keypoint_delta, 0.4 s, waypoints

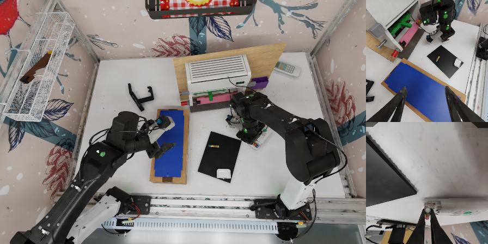R 225 824 257, 23 95 -21, 69 0 72, 10. L -104 654 227, 67 64 37, 48 0 -88, 71. Camera 853, -7 92 39, 100 8 0

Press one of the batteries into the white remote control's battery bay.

R500498500503501503496501496 L500500501502499494498501502
